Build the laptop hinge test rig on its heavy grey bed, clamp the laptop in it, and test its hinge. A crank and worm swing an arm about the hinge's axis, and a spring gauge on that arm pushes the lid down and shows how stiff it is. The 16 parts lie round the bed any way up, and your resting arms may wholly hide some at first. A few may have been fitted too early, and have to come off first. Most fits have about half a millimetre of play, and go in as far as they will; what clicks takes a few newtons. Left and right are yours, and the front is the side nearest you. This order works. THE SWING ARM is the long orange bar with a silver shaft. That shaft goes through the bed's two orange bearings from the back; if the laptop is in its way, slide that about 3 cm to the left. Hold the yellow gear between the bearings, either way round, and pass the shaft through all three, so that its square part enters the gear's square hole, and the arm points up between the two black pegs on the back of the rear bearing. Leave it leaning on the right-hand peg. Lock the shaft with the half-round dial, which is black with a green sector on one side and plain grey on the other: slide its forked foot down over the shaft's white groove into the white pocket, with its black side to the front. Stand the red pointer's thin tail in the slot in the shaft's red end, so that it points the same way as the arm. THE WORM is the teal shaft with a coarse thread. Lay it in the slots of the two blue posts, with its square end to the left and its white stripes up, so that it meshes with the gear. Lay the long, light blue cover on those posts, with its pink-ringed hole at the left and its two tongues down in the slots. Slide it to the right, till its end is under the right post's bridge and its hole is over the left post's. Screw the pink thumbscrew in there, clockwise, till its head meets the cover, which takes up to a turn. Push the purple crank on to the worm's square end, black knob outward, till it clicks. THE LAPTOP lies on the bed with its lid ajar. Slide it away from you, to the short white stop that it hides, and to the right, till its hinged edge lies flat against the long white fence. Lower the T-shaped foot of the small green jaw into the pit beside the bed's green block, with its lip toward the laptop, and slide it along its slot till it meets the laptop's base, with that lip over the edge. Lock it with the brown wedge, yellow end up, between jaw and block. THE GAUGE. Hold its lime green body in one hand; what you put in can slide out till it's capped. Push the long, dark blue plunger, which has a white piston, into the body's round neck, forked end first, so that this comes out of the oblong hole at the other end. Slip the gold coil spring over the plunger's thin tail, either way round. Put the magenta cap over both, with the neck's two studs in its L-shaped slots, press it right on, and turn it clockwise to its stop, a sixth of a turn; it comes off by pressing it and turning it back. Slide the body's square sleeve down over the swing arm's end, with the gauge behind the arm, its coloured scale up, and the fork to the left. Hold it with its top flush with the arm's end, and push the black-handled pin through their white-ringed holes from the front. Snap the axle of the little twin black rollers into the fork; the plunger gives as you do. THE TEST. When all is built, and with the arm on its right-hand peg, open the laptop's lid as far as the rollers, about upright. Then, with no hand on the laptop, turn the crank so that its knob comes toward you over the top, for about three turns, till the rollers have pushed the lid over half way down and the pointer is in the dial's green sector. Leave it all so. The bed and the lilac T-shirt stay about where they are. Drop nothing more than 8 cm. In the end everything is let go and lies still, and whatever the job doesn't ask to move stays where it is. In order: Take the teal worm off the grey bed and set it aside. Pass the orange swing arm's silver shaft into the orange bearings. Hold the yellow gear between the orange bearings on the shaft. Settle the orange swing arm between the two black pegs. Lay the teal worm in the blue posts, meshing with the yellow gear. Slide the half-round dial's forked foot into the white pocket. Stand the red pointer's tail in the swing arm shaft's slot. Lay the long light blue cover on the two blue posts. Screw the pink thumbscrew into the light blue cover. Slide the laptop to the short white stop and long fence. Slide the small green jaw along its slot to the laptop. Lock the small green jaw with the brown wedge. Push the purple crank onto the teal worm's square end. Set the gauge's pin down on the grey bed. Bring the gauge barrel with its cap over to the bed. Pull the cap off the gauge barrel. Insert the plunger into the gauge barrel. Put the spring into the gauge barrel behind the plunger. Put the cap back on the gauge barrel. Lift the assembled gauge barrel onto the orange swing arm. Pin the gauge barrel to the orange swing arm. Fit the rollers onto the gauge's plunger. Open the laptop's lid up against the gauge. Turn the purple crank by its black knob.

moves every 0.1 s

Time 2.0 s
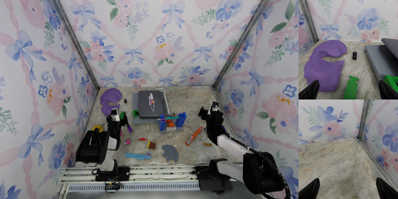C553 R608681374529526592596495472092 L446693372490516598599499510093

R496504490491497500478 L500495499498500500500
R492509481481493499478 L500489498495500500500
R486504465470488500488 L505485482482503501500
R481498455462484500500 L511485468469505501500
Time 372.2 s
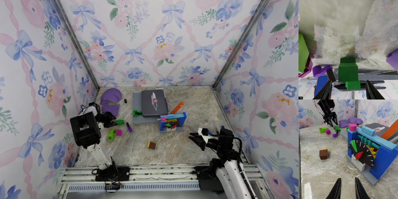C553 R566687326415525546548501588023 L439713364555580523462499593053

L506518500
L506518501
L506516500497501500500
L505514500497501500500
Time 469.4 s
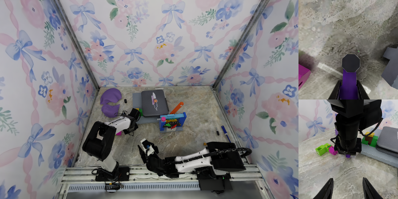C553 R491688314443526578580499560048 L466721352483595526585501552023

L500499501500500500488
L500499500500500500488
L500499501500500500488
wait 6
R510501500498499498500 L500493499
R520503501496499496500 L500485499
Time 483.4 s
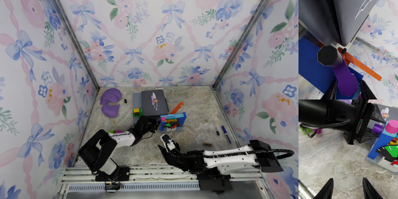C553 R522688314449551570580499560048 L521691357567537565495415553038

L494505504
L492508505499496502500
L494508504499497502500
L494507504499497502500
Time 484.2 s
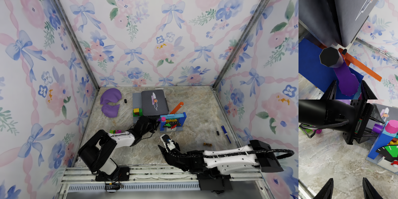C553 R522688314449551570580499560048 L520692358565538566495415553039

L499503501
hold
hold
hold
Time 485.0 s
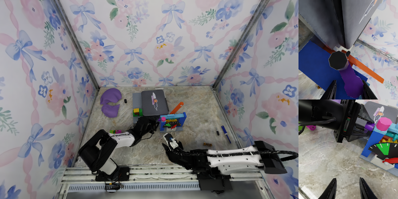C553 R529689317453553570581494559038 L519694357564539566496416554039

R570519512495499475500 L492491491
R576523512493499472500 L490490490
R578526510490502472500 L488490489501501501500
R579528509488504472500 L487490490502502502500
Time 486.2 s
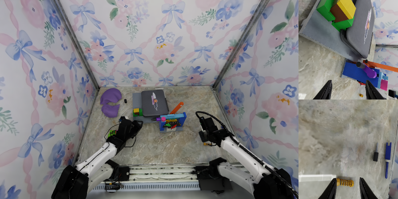C553 R603704337527587541593465513038 L485693348543556571553421531052

R559512512480520505500 L431529471505524553500
R555511514483518508500 L431527470502525552500
R545507514488513509500 L431526471497525549500
R536506513491509509500 L432521472494525546500
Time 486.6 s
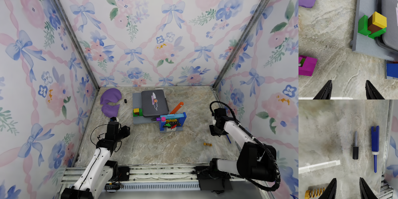C553 R623708341531594516595470494038 L460701341520572566588457521052

R523504509494505508500 L437516476492524540500
R515503506495503507500 L441510479491523534500
R505500502497500506500 L452507484490521526500
R499499500498499505500 L461505487491519520500
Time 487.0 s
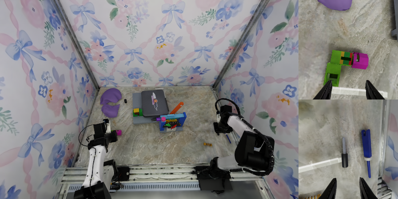C553 R629710344528595511596473490038 L438706335500584555599491514052

R495499498498498504500 L475502491493516513500
R495499498498498504500 L484500494496513508500
R495499497498499503500 L494495499499510504500
R495499497498499503500 L501493502500507501500
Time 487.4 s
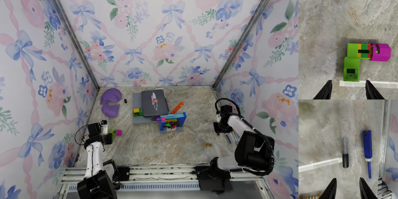C553 R629709344527596511596474491038 L431709332497587549600501504052

R496499497498499503500 L505492503501505499500
R497500497498500502500 L505492503502503498500
R498500497 L505493502502502498500
R499501497 L505493502501502498500
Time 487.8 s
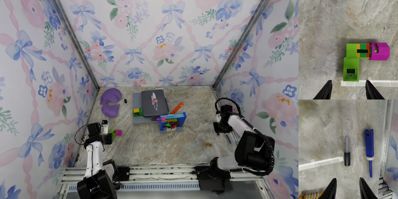C553 R628709344525596510597476492038 L432708332498587548600501502052

L504493502
L503494502
L502497501
hold
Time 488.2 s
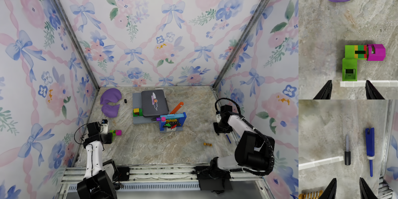C553 R628709343525596510597476492038 L432707332499587549600500501052

hold
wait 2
R502506501
R503511502
R505518503
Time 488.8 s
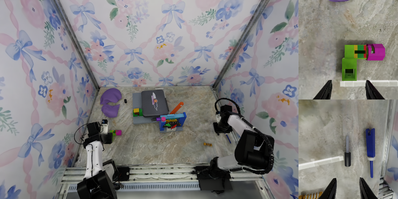C553 R628711344525596509597476492038 L432707332499587549600500501052

R506521503
R506522503
R504516503
R504513504
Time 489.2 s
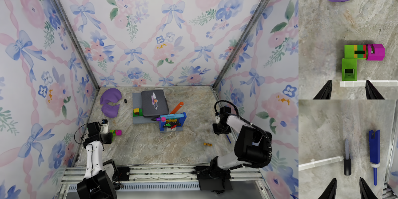C553 R630716344525596508597476490038 L432707332499587549600500501052

R503511503
R503512502
R502513500
R501511500
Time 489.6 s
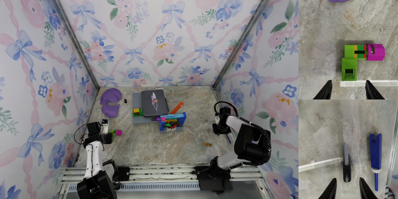C553 R631719345525596509596476490038 L432707332499587549600500501052

R501510500
R502510500
R501509499
R500507498
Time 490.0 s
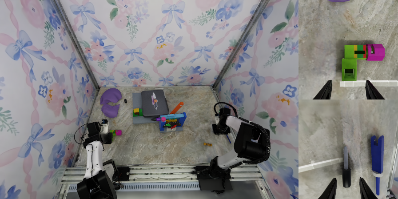C553 R631720346525596509596475490038 L432707332499587549600500501052

R499505498
R499504498
R499504498
R499504498
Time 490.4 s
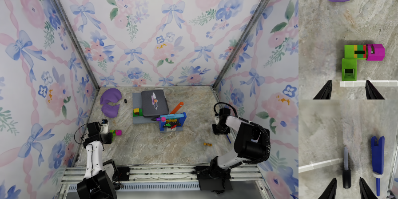C553 R631721346525596510596475491038 L432707332499587549600500501052

R499504498
R500502499
hold
hold
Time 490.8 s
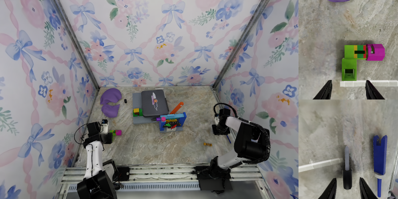C553 R631721345525596510597476491038 L432707332499587549600500501052

hold
hold
R499500500500499500462
R500500500500499500462
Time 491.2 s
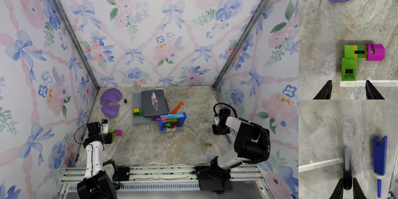C553 R631721346525596510597476492015 L432707333499587549600500501052

R500500500500500500484
R500500499500500500488
R500500499500500500488
R500500499500500500488
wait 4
R499492497499500501490
R498483496
R497462493497500501490
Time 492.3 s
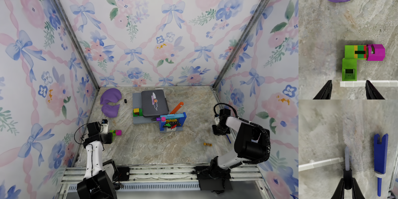C553 R631721344524597508597477492013 L432707333499587549600500501052

R497441494497500501490
R497421500
R495414498499499500490
R475424491499499502490
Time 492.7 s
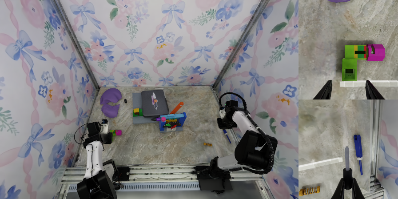C553 R632698347525596512597476491013 L432707333499587549600500501052

R456434486500499503490
R434453482500497504490
R425464482501496505490
R422476482502496505490
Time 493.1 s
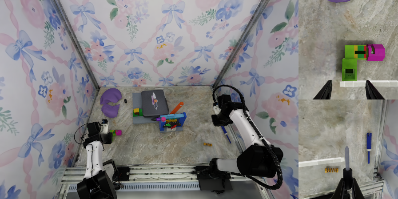C553 R612684345521597516598479501013 L432707333499587549600500501052

R423482484503496505490
R423486486504496506490
R423488487505496506490
R423488489505498507490
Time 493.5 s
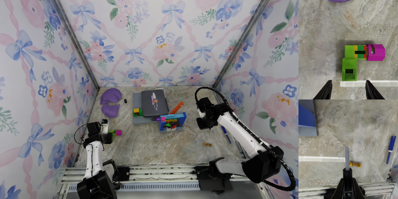C553 R586682340513597520597483515013 L432707333499587549600500501052

R423489491505499507490
R423491492503502507490
R422494492502504507490
R422494492502507507490
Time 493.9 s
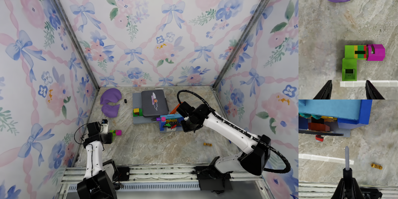C553 R560682336507597522597488522013 L432707333499587549600500501052

R422493492502508507490
R429494492502510506490
R437495493502511506490
R447496493501511505490
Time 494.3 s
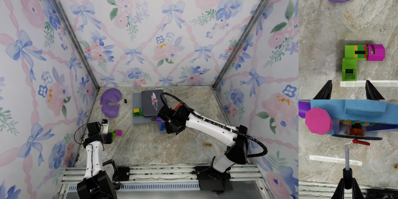C553 R536682333502597523598493518013 L432707333499587549600500501052

R454497494501511504490
R455500493501511504490
R454504492500511503490
R453511492500511503490
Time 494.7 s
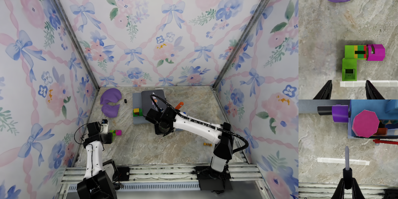C553 R521685332501597523599497510013 L432707333499587549600500501052

R452516492500511503490
R458535494501509504490
R461551497503508506490
R475562498502506505490
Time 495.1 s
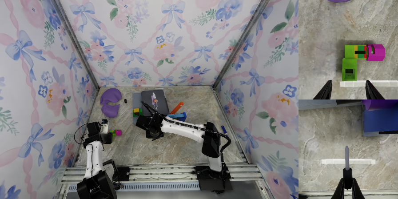C553 R510698330502598522600498503013 L432707333499587549600500501052

R485567499502504503490
R489556500502503503490
R488544501503502504490
R487527502503501505490
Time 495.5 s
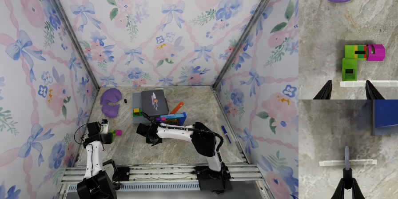C553 R511717329504598521600496500013 L432707333499587549600500501052

R489518501503501504490
R490509500502500503490
R493505500
R495502499
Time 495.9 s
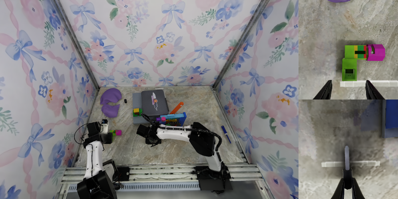C553 R509720330501597522600499500013 L432707333499587549600500501052

R497502498
R498502497
R498502497
R498501497
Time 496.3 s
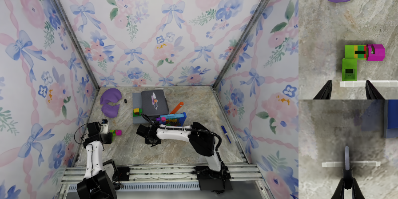C553 R509720330500597522600499500013 L432707333499587549600500501052

R498501498
R498499499
R498498501
R498497502
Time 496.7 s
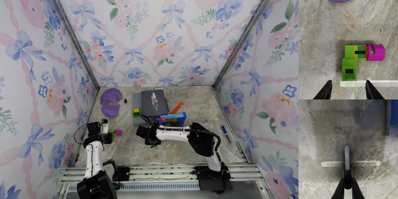C553 R509721329501598522600499500013 L432707333499587549600500501052

R498497502
R499497502
R499498502
hold
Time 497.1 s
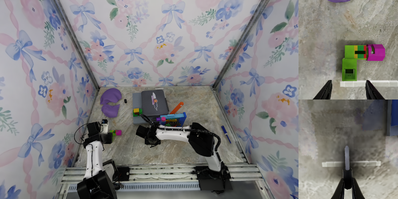C553 R508721329500597522600500500013 L432707333499587549600500501052

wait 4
R502501500
R501502500
R501504500
R502506500
R501508500
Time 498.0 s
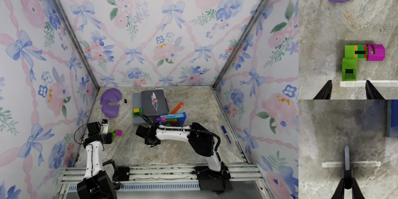C553 R508721329500597523600500500013 L432707333499587549600500501052

R502510499
R503510499
R503510499
R503509499500501499490
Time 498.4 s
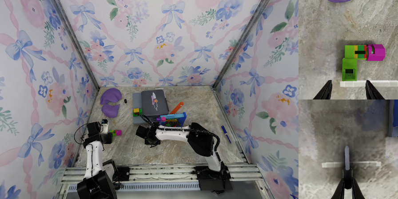C553 R508722329500597523600499500013 L432707333499587549600500501052

R503508499
R503508499
R503508499
R503508499
R503508499
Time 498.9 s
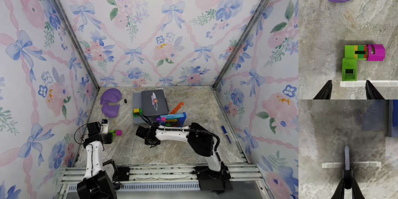C553 R508722329501597524600499500013 L432707333499587549600500501052

R500500500500500500490
hold
R500499500
R500498500
R500497499
R501497499
R500497500
R500497500500500500514
R500496500500500501514
R499496500500500501512
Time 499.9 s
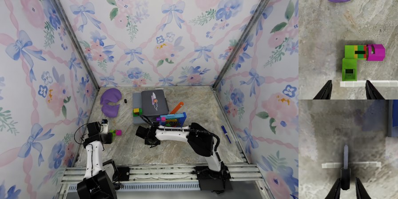C553 R508722329501597524600499500025 L432707333499587549600500501052

R499497500
R500497500
R500497500
R500497500
R499497500
R500497500
R500497500
R500497500
R500497500
R499497500
R500497500
R500497500
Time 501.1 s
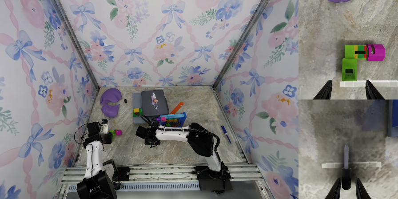C553 R508722329501597524600499500025 L432707333499587549600500501052

R500498500
hold
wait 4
L501506502
L501511505
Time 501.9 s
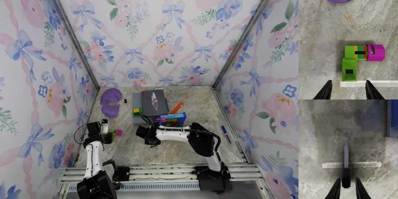C553 R508721329500597524600500500025 L432707333499587550600501501052

L502519507500500499500
L501525507
L501525506
L500517506
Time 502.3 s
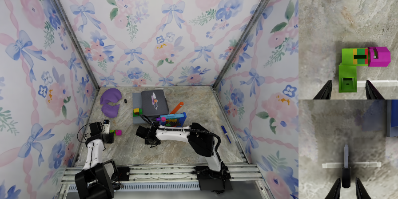C553 R508721329500597524600500500025 L433713335501587549600499500052

L499513506
L499512505
L499514503
L500514501
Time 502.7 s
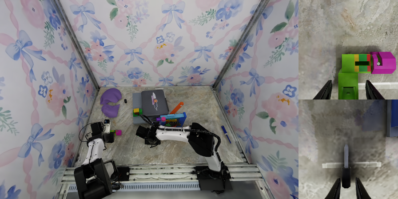C553 R508721329500597524600500500025 L433715337500587550600500500052

L500512500
L500512500
L501513500
L501512499
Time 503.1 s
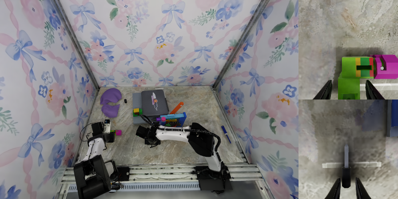C553 R508721329500597524600500500025 L433717338500586550600500500052

L501509498
L500507497
L500507496
L501507495
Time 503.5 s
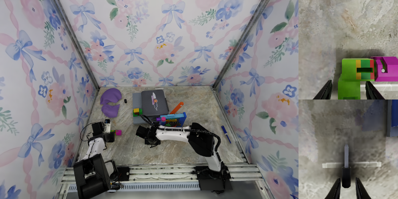C553 R508721329500597524600500500025 L432717339500586551600500500052

L501507495
L501506495
L501504497
L500502498
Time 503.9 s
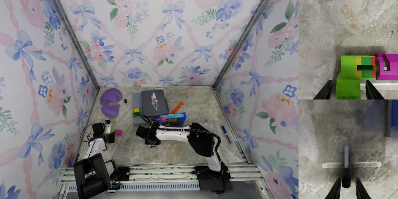C553 R508721329500597524600500500025 L433719338500587550600500501052

hold
hold
hold
L500500500500500499464
L500500500500500499464
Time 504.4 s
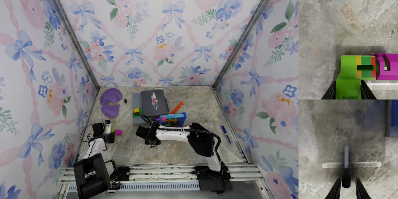C553 R508721329500597524600500500025 L433719338500587550600500501033

L500500500500500499479
L501500500500500499487
L502500500501501499487
L502500500500501499487
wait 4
R500495499 L502493498
R501490498500500499500 L503486496498500498490
